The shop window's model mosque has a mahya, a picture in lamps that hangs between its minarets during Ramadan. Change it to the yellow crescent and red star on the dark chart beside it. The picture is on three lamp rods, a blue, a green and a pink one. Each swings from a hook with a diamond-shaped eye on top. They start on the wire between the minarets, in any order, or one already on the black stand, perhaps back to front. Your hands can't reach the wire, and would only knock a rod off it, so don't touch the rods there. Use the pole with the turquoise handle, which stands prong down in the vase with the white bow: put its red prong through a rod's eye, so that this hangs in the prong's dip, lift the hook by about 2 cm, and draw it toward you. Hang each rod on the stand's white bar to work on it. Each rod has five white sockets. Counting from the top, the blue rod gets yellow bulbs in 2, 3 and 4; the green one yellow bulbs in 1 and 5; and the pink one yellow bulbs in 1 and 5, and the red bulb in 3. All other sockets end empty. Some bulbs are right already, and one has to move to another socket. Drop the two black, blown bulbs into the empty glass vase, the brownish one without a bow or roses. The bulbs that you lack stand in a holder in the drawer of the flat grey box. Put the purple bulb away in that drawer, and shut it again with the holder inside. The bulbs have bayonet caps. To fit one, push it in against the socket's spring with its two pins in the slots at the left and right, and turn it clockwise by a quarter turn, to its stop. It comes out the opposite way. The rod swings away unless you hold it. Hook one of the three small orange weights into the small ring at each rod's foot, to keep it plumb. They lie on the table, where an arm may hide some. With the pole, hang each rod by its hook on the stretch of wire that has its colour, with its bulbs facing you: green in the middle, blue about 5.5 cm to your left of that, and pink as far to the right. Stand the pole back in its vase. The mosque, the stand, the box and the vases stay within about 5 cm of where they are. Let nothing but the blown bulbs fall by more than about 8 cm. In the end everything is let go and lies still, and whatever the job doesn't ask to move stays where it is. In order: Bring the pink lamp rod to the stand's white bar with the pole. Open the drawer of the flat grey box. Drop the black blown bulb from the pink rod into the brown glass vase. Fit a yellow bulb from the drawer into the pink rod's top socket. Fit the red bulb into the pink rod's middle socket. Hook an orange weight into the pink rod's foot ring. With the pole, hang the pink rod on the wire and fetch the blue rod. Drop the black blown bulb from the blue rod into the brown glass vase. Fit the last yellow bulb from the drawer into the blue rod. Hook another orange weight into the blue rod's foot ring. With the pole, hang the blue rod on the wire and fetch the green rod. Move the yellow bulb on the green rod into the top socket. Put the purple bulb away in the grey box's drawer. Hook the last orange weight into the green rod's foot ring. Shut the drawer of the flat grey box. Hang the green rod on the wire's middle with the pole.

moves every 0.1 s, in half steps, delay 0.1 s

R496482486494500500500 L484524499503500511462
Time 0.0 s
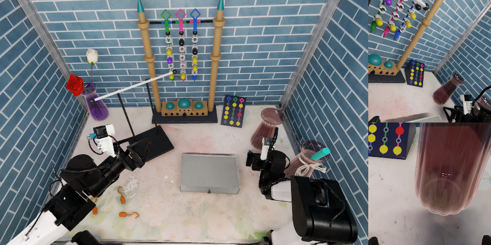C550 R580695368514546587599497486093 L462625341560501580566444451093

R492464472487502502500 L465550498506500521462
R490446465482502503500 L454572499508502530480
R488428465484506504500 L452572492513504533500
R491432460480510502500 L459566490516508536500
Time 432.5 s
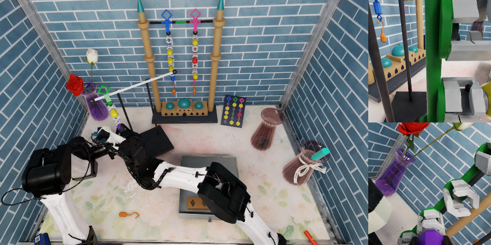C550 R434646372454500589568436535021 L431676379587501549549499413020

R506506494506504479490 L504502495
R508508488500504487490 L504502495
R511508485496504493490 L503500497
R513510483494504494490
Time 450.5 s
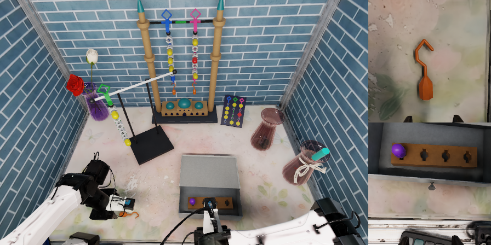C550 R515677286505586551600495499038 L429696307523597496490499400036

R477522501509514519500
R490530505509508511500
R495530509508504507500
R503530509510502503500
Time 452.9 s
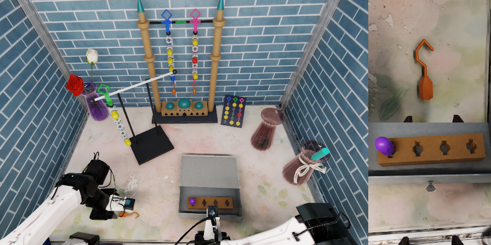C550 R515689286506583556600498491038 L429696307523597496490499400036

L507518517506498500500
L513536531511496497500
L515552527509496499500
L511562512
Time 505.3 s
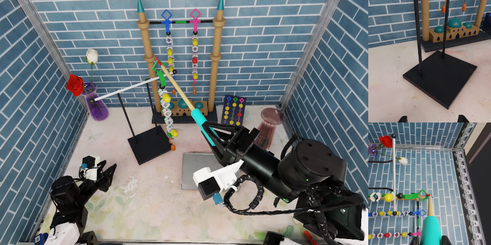C550 R509581318425489565504401488019 L420673347536522591593500463044

R514500510494480498490
R514502517494486498490
R518500522494490498490
R529494534494498498490
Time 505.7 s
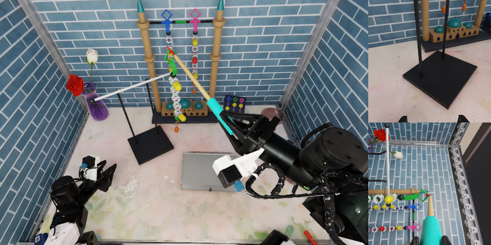C550 R518578322425487565505401487019 L420673347536522591593500463044

R534490548496504499490
R531492555496504501490
R522502557494504500490
R521504575492508500490
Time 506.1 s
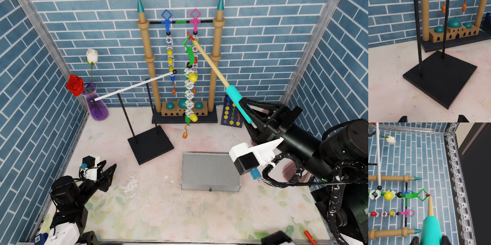C550 R527573326430484570505402483019 L420673347536522591593500463044

R520498586494510500490
R513498569495508503490
R508496576497510503490
R502500584497512503490
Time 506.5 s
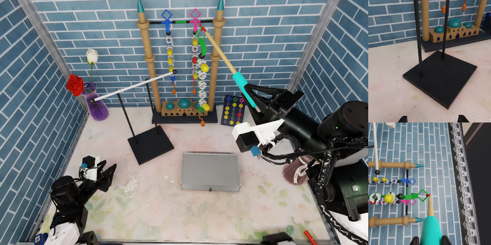C550 R531572336435486575503401485019 L420673347536522591593500463044

R494490596499516504490
R484488608501518504490
R485496583499514502490
R477500581499514502490
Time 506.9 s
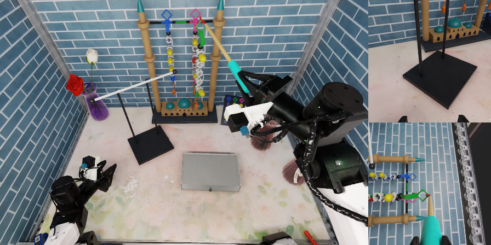C550 R529571348438487577504401486019 L420673347536522591593500463044

R470498579499512502490
R466494571502510501490
R465500581502510501490
R461506586500510500490
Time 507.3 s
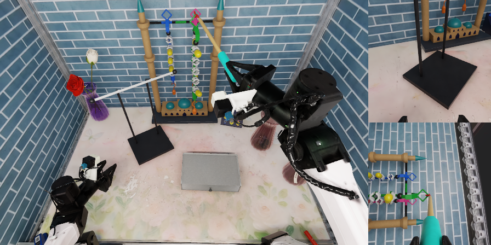C550 R524571356440487579503401486019 L420673347536522591593500463044

R470504572500508500490
R469504574500508500490
R468504572500508500490
R462500576502506501490
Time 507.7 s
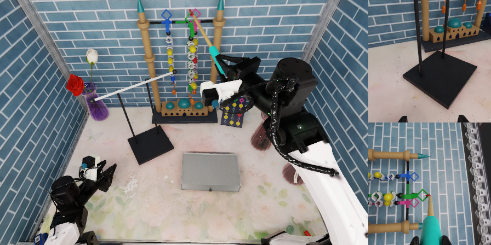C550 R519571365442488580502401487019 L420673347536522591593500463044

R465506575
R475510561
R480510552
R482504545
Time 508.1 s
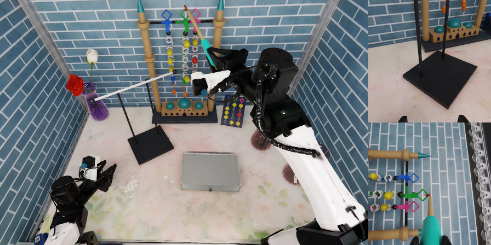C550 R514571374442489581502401487019 L420673347536522591593500463044

R483500541
R485504542
R486508540
R486510540
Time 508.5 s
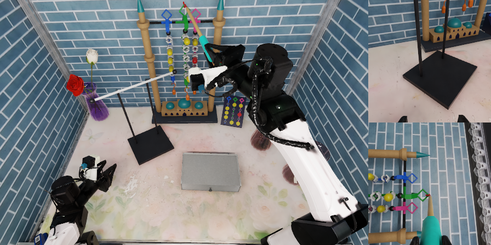C550 R513570377443488581502401486019 L420673347536522591593500463044

R488512540
R488512540
R490512539
R491512535
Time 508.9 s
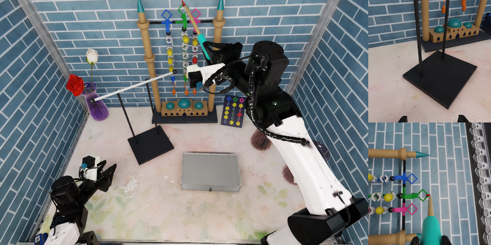C550 R512570380443488581502401486019 L420673347536522591593500463044

R493512531
R492512527
R492510525
R492512525
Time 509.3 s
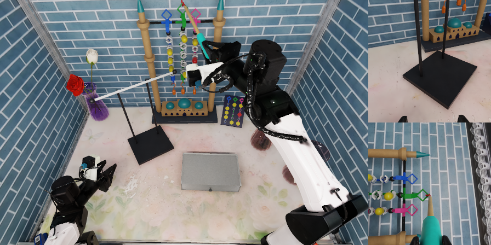C550 R512570381443488581502401486019 L420673347536522591593500463044

R492512525
R494514521
R496510513
R501502504
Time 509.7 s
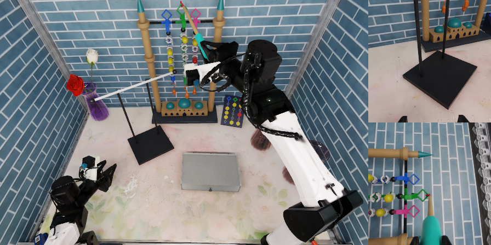C550 R511572384443488581502401487019 L420673347536522591593500463044

R502494499
R502494499
hold
hold
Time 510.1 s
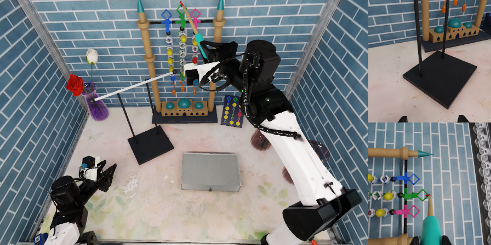C550 R511572384443488581502401487019 L420673347536522591593500463044

hold
hold
hold
hold
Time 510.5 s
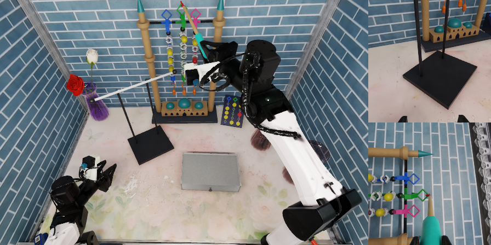C550 R511572384443488581502401486019 L420673347536522591593500463044

hold
hold
hold
hold
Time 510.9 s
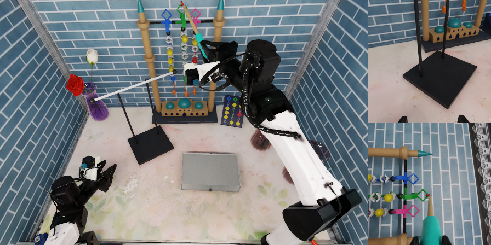C550 R511572384443487581502401486019 L420673347536522591593500463044

hold
hold
hold
hold
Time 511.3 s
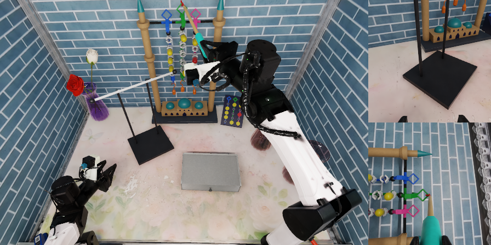C550 R511572384443487581502401486019 L420673347536522591593500463044

hold
hold
R499502502
R501502504
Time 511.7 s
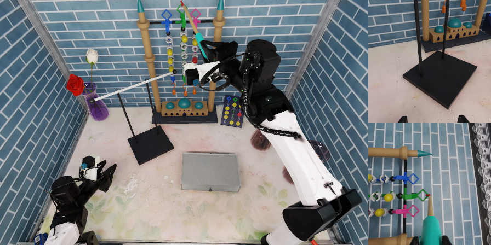C550 R511572384443487581502401486019 L420673347536522591593500463044

R500502508498502499490
R498502512
R495508517
R494520525
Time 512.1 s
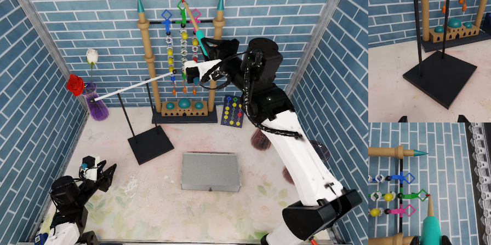C550 R511569384444485581503401484019 L420673347536522591593500463044

R490528533494502498490
R491528535494502498490
R492524533
R493516531
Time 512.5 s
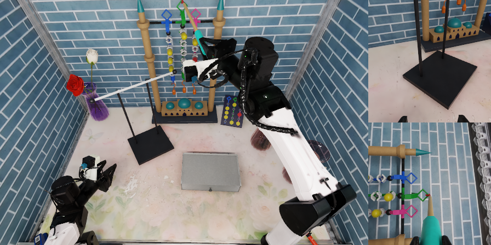C550 R510571387444487582502401486019 L420673347536522591593500463044

R494510527
R494508527
R496510528
R495512530
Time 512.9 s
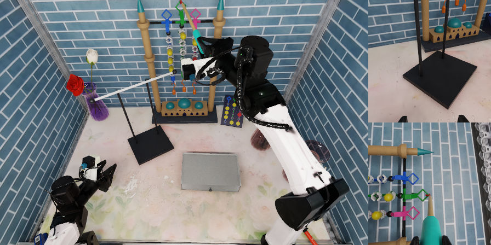C550 R509572390444487582502401486019 L420673347536522591593500463044

R497512524
R499510518
R501508511
R501508509
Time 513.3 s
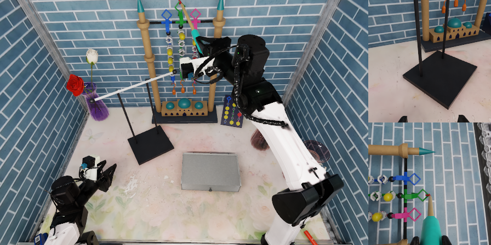C550 R508573392444487582502401486019 L420673347536522591593500463044

R502512507496500499490
R502514507
R503518505
R501524502494500498490
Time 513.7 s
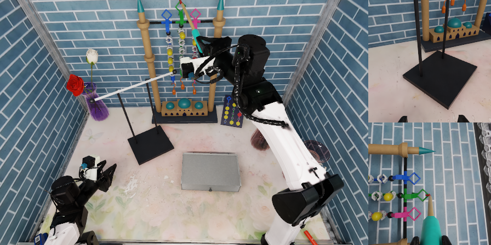C550 R509573392444487582502401486019 L420673347536522591593500463044

R501528502492500498490
R501530498492500498490
R502526494492500498490
R503524490494500498490
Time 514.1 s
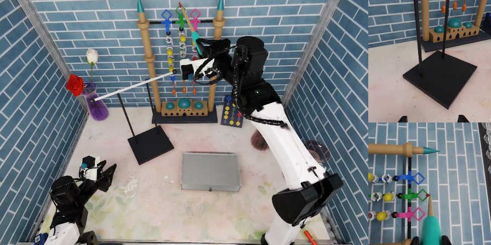C550 R508575393444490582501401488019 L420673347536522591593500463044

R502518486494500498490
R503518482494500498490
R501518482494498498490
R501520484492498498490
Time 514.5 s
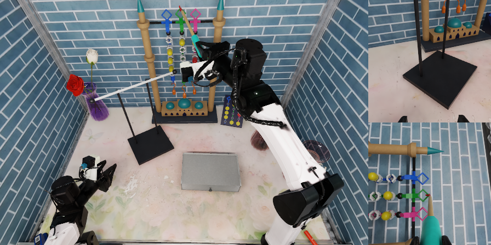C550 R508577393444491582501401489019 L420673347536522591593500463044

R502518486492498498490
R500518487492498498490
R500518487492498498490
R500518487492498498490
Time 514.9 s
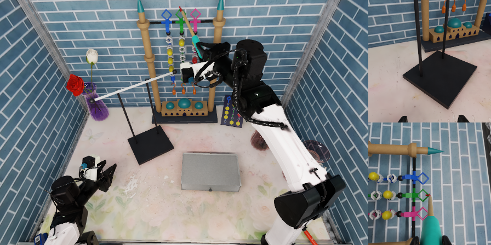C550 R508577392444491582501401489019 L420673347536522591593500463044

R500518487492498498490
R499516491492498498490
R497518497494500498490
R498518501494500498490
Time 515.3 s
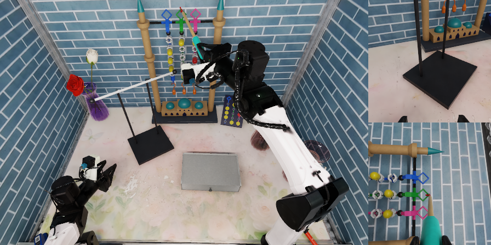C550 R509577391444491582500401489019 L420673347536522591593500463044

R499516504494500500490
R499512504
R499512504
R499510504
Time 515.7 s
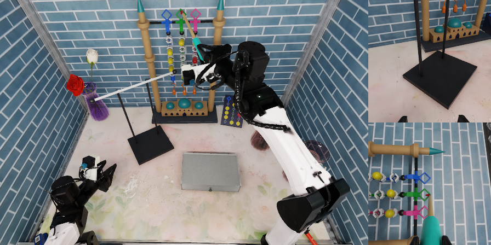C550 R509578391444492582500400490019 L420673347536522591593500463044

R499510504
R499508504
R499506504
R499504504
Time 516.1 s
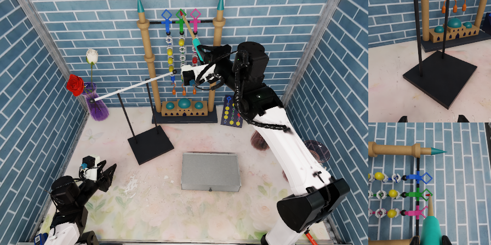C550 R509579391444493583500400492019 L420673347536522591593500463044

R499504504
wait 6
R498502499
R499500498
R498502493
R499502489
R498500485
